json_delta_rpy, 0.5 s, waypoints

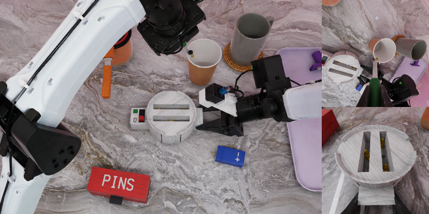R 315 -77 24, 2 87 -50, 100 -3 0, 44. L 385 -22 228, 28 -24 -93, 49 -79 35, 16. Camera -5 1 723, 45 2 -89, 1 -100 -2

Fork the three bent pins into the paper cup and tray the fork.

{"right": {"position": {"x": 2.2, "y": -0.6, "z": 1.1}, "rotation": {"roll": -0.3, "pitch": -0.5, "yaw": -0.3}, "grip": 0.00}, "left": {"position": {"x": 18.7, "y": -19.0, "z": 3.2}, "rotation": {"roll": -1.8, "pitch": -6.1, "yaw": -3.4}, "grip": 0.00}}
